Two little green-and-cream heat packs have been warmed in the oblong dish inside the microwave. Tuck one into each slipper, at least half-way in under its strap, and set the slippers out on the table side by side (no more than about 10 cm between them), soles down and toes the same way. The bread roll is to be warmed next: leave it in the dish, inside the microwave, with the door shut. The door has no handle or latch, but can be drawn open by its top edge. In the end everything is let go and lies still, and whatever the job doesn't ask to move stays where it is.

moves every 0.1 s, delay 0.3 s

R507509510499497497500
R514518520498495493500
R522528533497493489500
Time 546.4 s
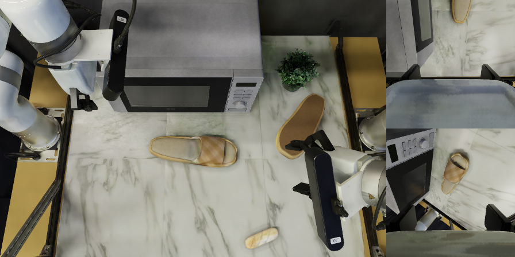C571 R550668288446577534524553419089 L442663330503600498498502600089

R527534540496491487500
R530538545495491487500
R531538545495491486500
R531538545496491486500
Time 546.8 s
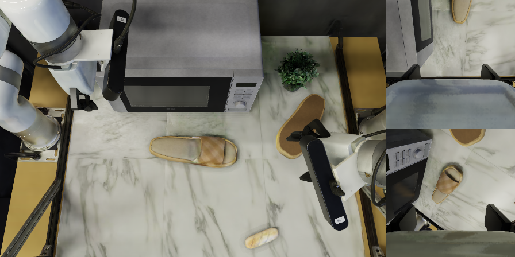C571 R557677298453585525540546420089 L442663330503600498498502600089

R530538543496491487500
R530538544495492486500
R530538544495492486500
R530539544496492486500
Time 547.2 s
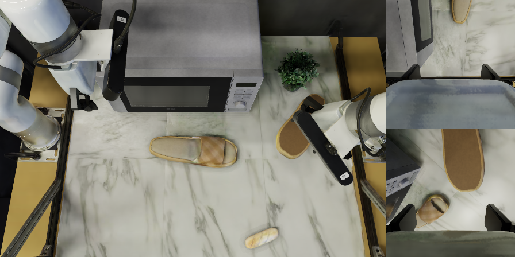C571 R569693316469594513562530427089 L442663330503600498498502600089

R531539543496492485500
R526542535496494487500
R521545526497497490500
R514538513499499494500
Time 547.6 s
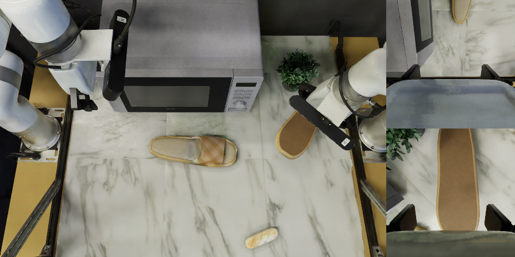C571 R581709334488599504578511438089 L442663330503600498498502600089

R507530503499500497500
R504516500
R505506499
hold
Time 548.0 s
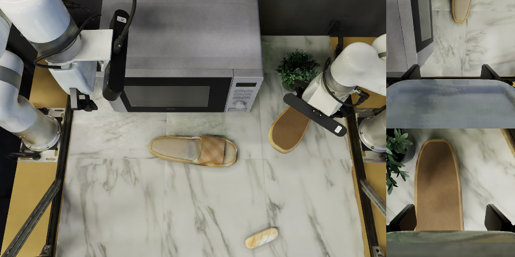C571 R587724344498600501581502442089 L442663330503600498498502600089

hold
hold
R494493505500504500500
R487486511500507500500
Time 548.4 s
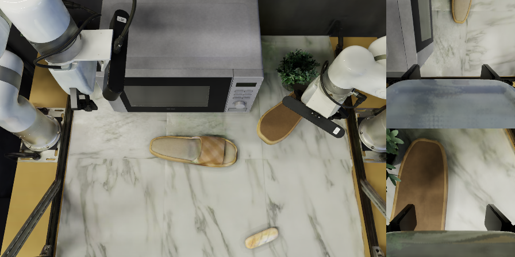C571 R588727344500600500582500442089 L442663330503600498498502600089

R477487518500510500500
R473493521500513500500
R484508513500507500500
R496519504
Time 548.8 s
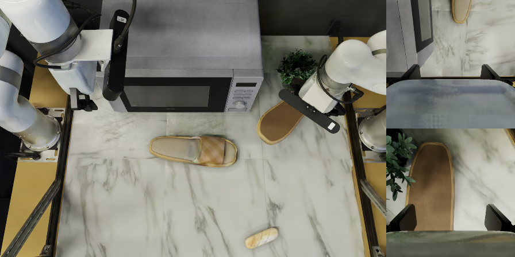C571 R586724346500600500579500438089 L442663330503600498498502600089

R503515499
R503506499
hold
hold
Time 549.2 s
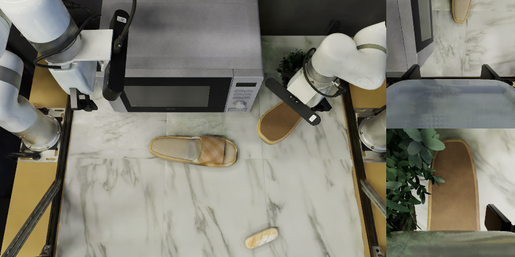C571 R578726351499600500571501430089 L442663330503600498498502600089

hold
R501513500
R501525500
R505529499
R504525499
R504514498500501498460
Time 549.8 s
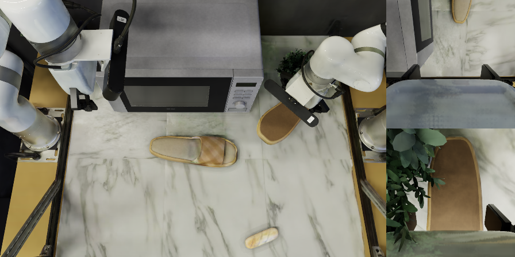C571 R578730351498600500571502430089 L442663330503600498498502600089

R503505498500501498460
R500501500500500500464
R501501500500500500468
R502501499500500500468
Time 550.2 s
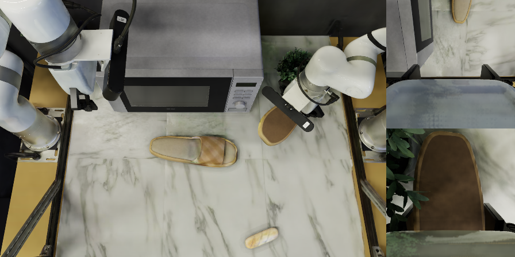C571 R579738351500600500571500429079 L442663330503600498498502600089

R502501499500500499469
R502501500
hold
hold
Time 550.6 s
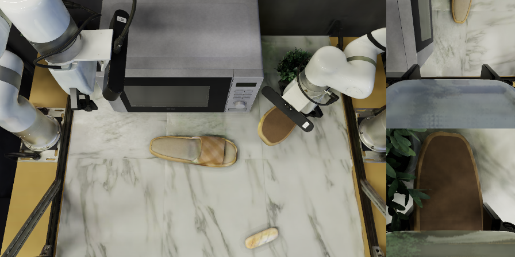C571 R578738351499600501571501429076 L442663330503600498498502600089

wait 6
R501488499 L510501494508501496500
R501474499 L520501488516502492500
R496452501500499503490 L527503480523505490500
R494436500500498504490 L533503478528506488500
R484430493498494510490 L534504475529507488500
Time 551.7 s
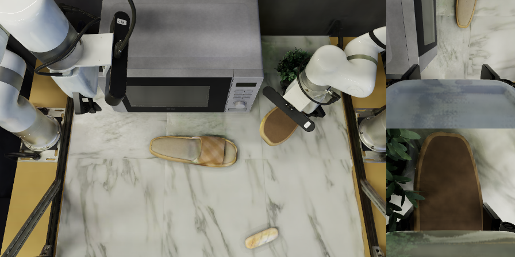C571 R580735351502600500570498429076 L445663328508599507498493600089

R477432485496489516490 L535504475530506488500
R472438477494483522490 L536504474530505488500
R469442470493478526490 L536504474530505488500
R467447467492477527490 L536504474531505489500
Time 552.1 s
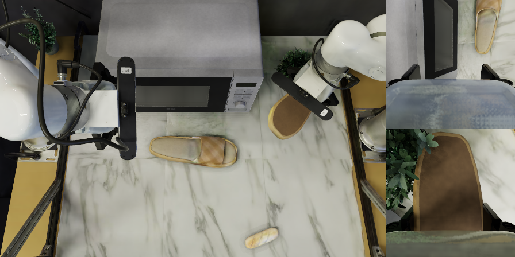C571 R579714349497600497574500433076 L457663321525588541499458591089

R463450466491477527490 L536504474531505488500
R461457467491476527490 L536505473530505488500
R458463467491475528490 L536506474530505488500
R457470467490476526490 L536505474530505488500
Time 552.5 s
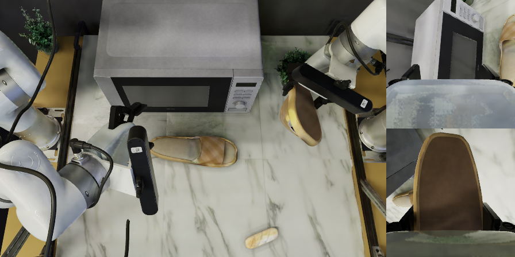C571 R566690336466592479588523458076 L473663312543554572492422563089

R456473468490476525490 L535505474530504488500
R454476468490476525490 L529505477525503490500
R452478469490476525490 L523506482520503493500
R451481471490477524490 L512504491510501496500
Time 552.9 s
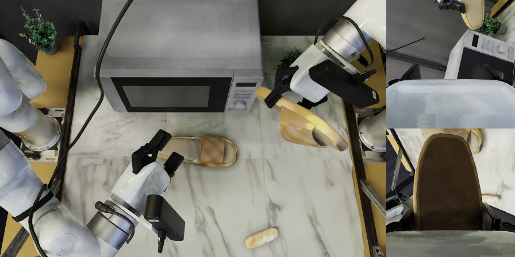C571 R546671318444562445579561489075 L491662300556501583475405518089

R451482472490477524490 L503504498
R461489479492482518490
R471494486494487512490
R485496493497494506490
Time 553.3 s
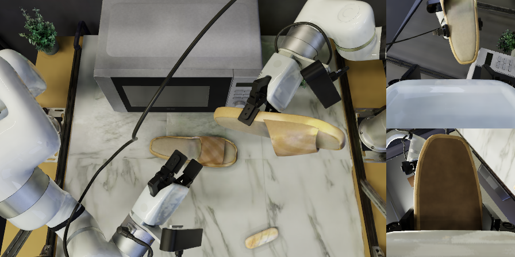C571 R527660304452530418548588504075 L499664294557477579467406497089

R494500499
hold
hold
hold
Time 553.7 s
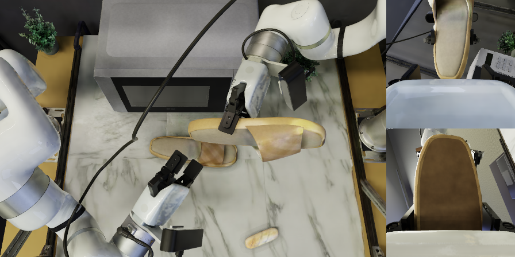C571 R517657298462517409533594503075 L499664294557477579467406497089

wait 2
L506498508
L512496516
L515493522
L517492524
L514494520
L510496515
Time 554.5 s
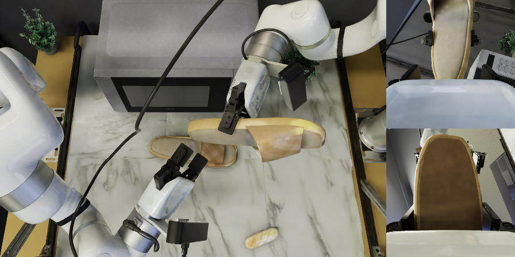C571 R517657298462517409533594503075 L502662299557477579466406497089

L505498507500501500460
L500499502500501500460
L499500500500500501460
L500500500500500500472
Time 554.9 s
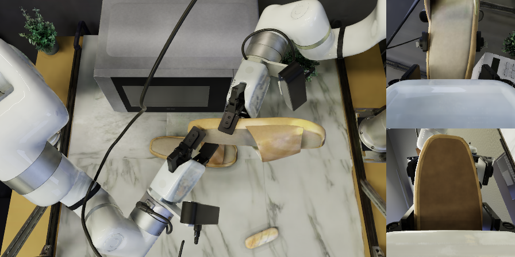C571 R517657298462517409533594503075 L508660306557477579466406497084

L500500500500500500473
L500500500500500500473
hold
hold
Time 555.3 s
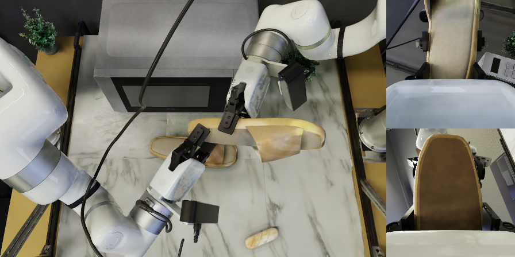C571 R517657298462517409533594503075 L508660306558477579467406497063

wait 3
R500500500500500500514
R500500500500500500514
R500500500500500500512
hold
hold
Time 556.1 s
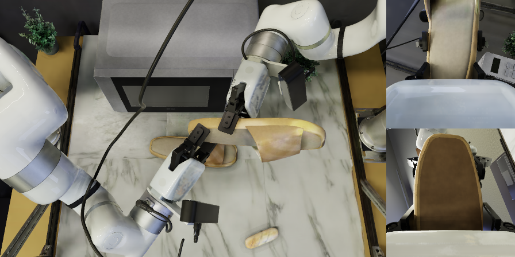C571 R517657298462517409533594503080 L508660306557477579467406497063

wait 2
R505498512
R510496523
R517493540502498501500
R523491551504496502500
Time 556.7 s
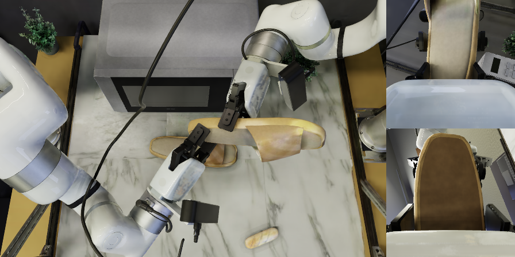C571 R517657299462517409533594503088 L508660306558477579467406497063

R520492543512487508500 L509512496491498499490
R519495528520477514500 L519525493482496498490
R514495520522475515500 L530535489473494497490
R512496515522475515500 L537543486467492496490
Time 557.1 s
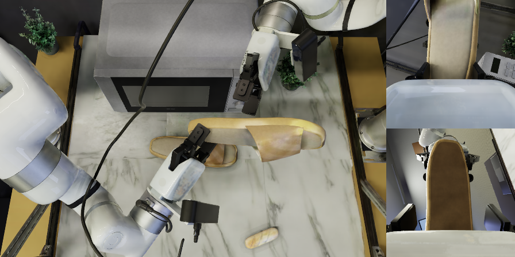C571 R526654315469521407529595512088 L508661306557479579466406499063

R512496512521474515500 L540544484465491495490
R512496512521474515500 L541545484465492495490
R509496509517480512500 L541545484465492495490
R506496506512486508500 L541545485465491495490
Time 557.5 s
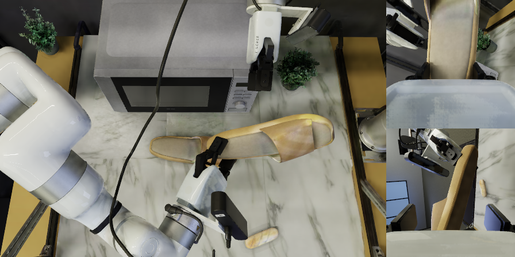C571 R534653323497547412496588547088 L520679301548513587461415535063

R503498503506493504500 L541545485464491495490
L540546485464492495490
L539546486466492495490
L538548487467492496490
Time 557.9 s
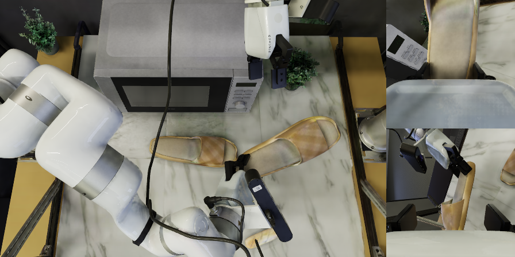C571 R538652327510566425469574560088 L535697295541550576450442565062

L528547491476494498480
L518544496484495499495
L510542496491498499500
L500500500500500500500
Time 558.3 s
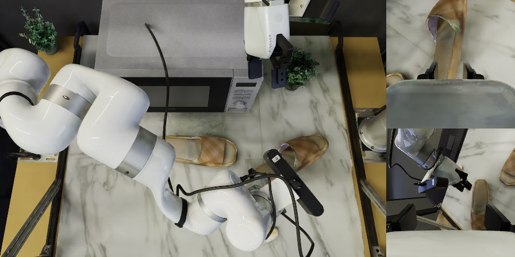C571 R538652327511566426468573561088 L553720288538582542438490577038

L500500500500500500500
L507500498498500497500
L499510504
L499502500
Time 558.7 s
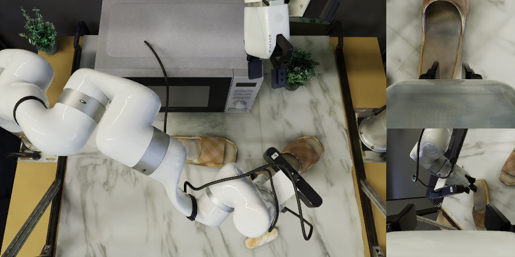C571 R538652327511566426468573561088 L557729286538586534436498576035

hold
hold
hold
L497500504496501504540
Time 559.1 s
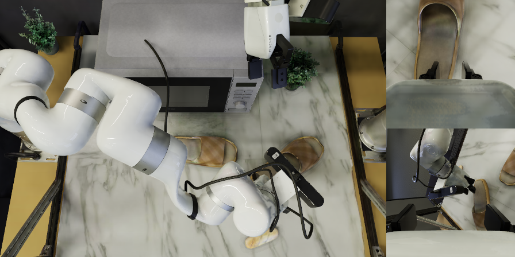C571 R538652327511566426468573561088 L557731287539586534435500576035

L495501508493503508540
L494499513493504510540
L492500512492504511523
L494500511492503509512
L495499510493503508500
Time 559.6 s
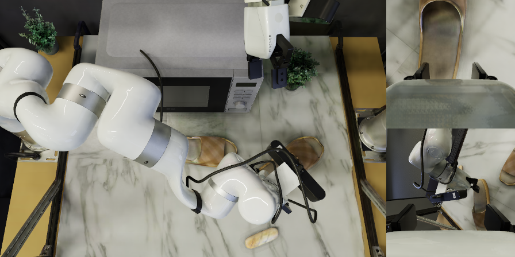C571 R538652327511566426468573561088 L556731289533591526438499579071

L497499505496502504500
L501499501
hold
hold
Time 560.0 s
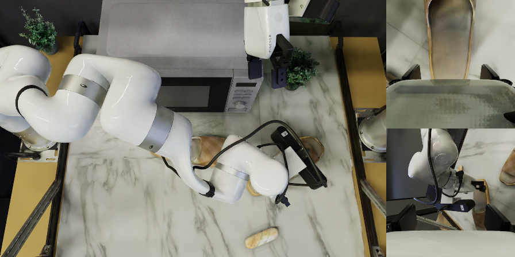C571 R538652327511566426468573561088 L553731293521597515443500582088

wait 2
L502512502
L505524504
L505528506
L505523504
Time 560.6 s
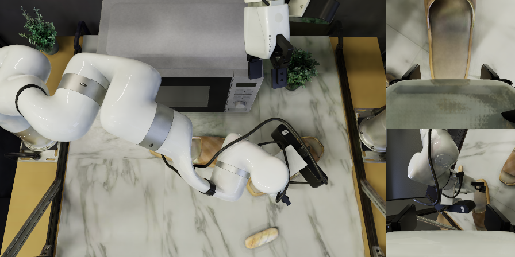C571 R538652327511566426468573561088 L553731293522597514443501582088

L504511502501500500460
L501503501501500500460
L501499500500500500462
L500500500500500500470
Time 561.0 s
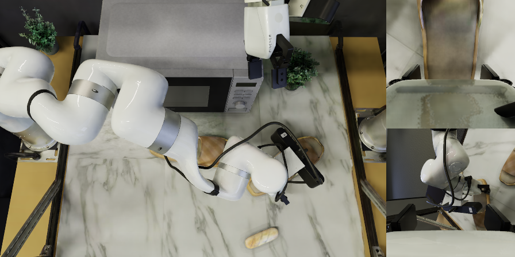C571 R538652327511566426468573561088 L555741294521597514443501582088

L501500500500500500471
L500500500500500500471
hold
hold
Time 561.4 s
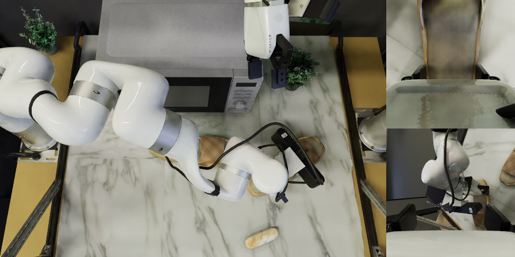C571 R538652327511567426468573561088 L555741295521597515443500582070

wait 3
L500491500
L500481500
L504477493500496499490
L507478486500492499490
L507498487499495499490
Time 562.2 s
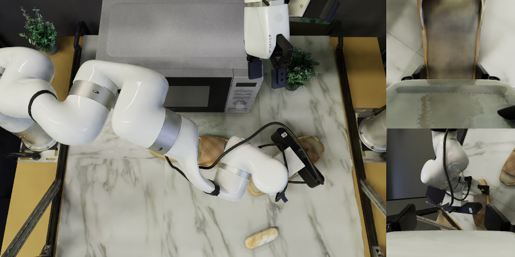C571 R538652327511567426468573561088 L555741295520597515443499582070

L506516493499497499490
L500521499
L500516499
L502505500500500499520
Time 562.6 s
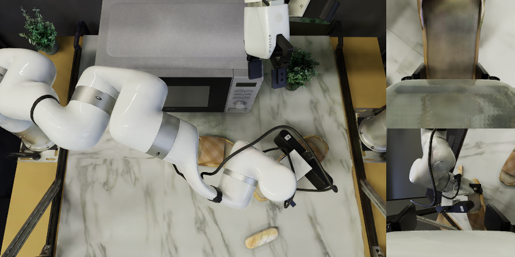C571 R538652327511567426468573561088 L557735291520597516436501577070

L501501500500500499520
L500499500500500500516
L500500500500500500505
hold
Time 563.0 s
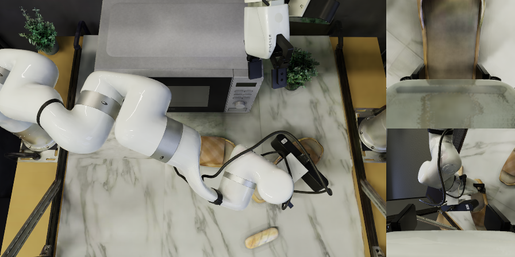C571 R538652327511567426468573561088 L557741290520597516435500576078

hold
hold
hold
hold
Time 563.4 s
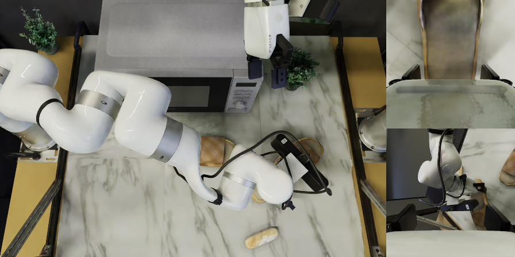C571 R538652327511567426468573561088 L557741290520597516435501576088

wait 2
R511509502506493504460 L498488498
R522519505512486508460 L495477496
R534526505517479512460 L487462496499493499500
R542533506521474514463 L477455499498487500500
R546535506522473514475 L465470509497474499500
R547535506522473515486 L456489517495462498500
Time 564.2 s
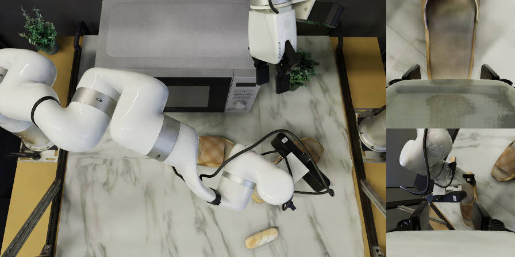C571 R544658329515577438452561563054 L555735289520597516433501575088

R547535506522473515500 L448502522495460500500
R547536505522473515500 L449501522495459500500
R539529504517478512500 L451499520494460500500
R531523503513484509500 L451498521494460499500
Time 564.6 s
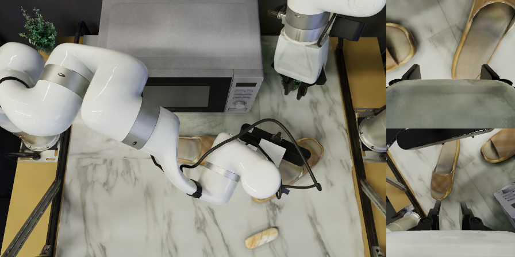C571 R561673333513596474417524550023 L540725293515597518407507536088

R517512501507492505500 L451499521495459499500
R506503498 L451499521495459500500
L451499521494460499500
L451498520494460499500
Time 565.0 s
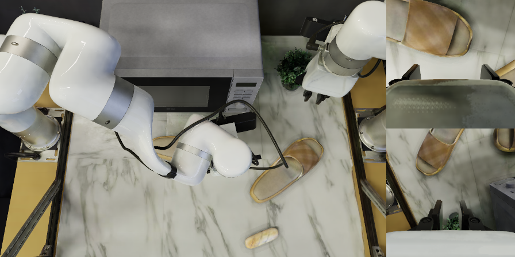C571 R575684336500600500404500527022 L520724302506599515404510472088

L450499520495459500500
L451499520495459499500
L455508519495463499500
L458516518495467499500
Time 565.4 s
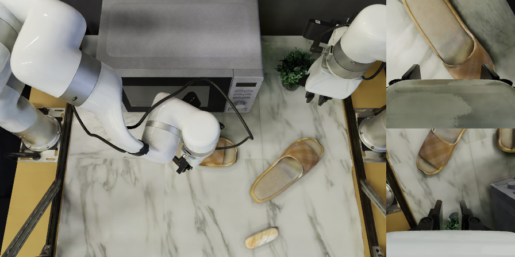C571 R576685335499600500403499526022 L500723310500600508441506419088

L473522510498482500500
L489525503500496501500
L497516500
L497505501
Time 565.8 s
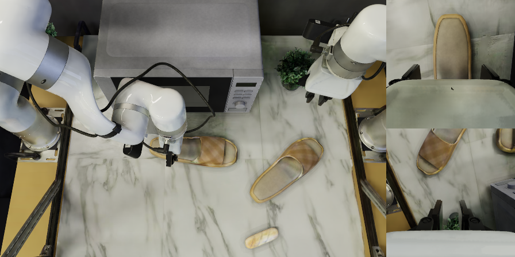C571 R576685335499600500403499526022 L484727317500600501490501401088

hold
hold
hold
hold
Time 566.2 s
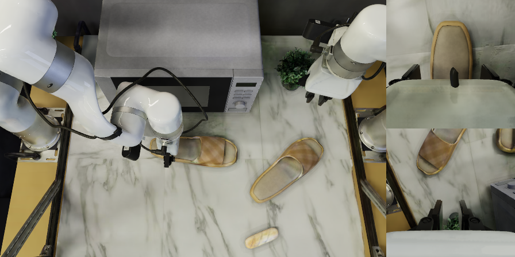C571 R576685335499600500403499526022 L482732317500600501492501400088

L500512500
L500524499
L497527500
L497523500
L498513500500500501460
L498505500500500501460
L500501500500500500462
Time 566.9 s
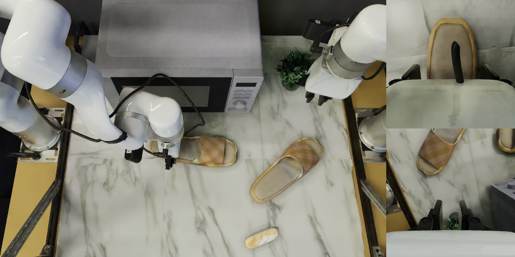C571 R576685335499600500403499526022 L483739317500600500492500400088

L499501500500500500468
L499501500500500500469
L498501500500500500469
L498501500500500500469
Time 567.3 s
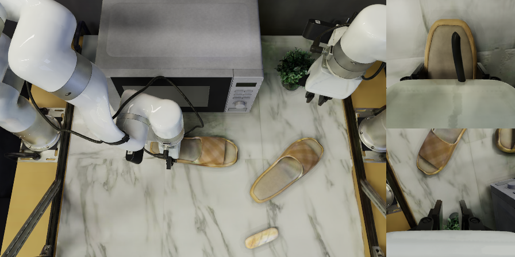C571 R576685335499600500403499526022 L483742317500600500492500400072

L499502500
hold
hold
hold
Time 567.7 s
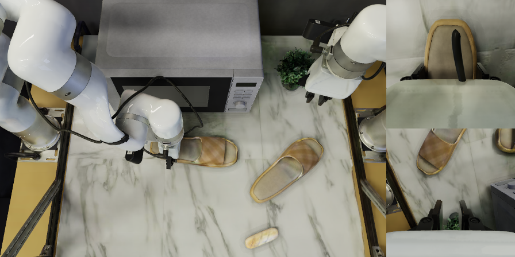C571 R576685335499600500403499526022 L482742317500600500492500400071

hold
L499489500
L499477500
L517462499500494499490
L534454498500488499490
L555468497500483498490
L567486496500479498490
L568497496500477499490
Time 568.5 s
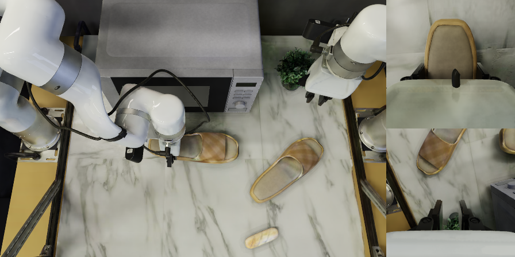C571 R576685335499600500403499526022 L484732317497600501499501400071

L569498496500477498490
L570498496500477498490
L570499496500478499490
L559509497500482499490
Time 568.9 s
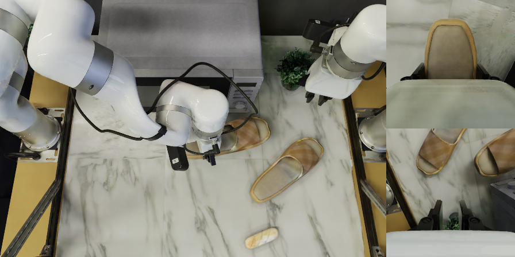C571 R576685335499600500403499526022 L510726316498600501532501405071

L549519497500485498490
L529528498500491499490
L515533499500497499490
L505526500
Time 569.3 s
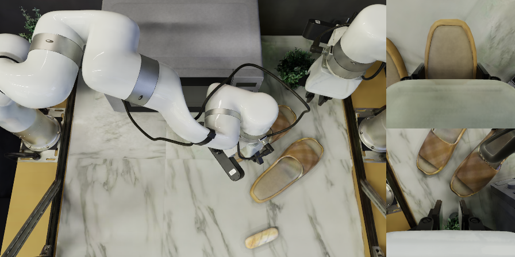C571 R576685335499600500403499526022 L534729315498600500560501420071

L501518500
L502507500500500499519
L501502501500500500519
L500500501500500500515
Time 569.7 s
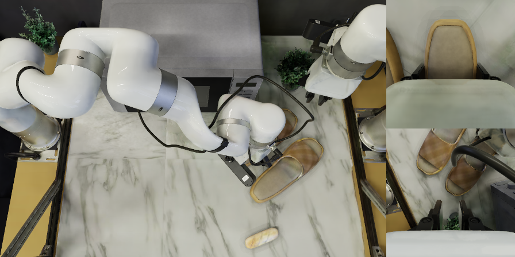C571 R576685335499600500403499526022 L540741315499600500564501423071

L501499500500500499505
hold
hold
hold
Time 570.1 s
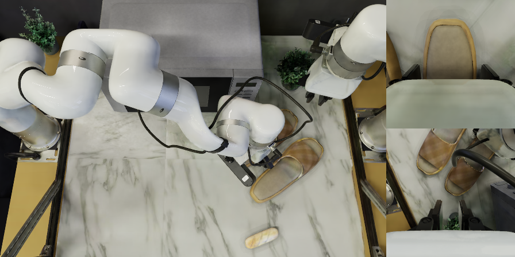C571 R576685335499600500403499526022 L540742315499600500564501423088

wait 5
L500488500
L500476500
L500456503500502500460
L498443505500504500460
L493438515499509498467
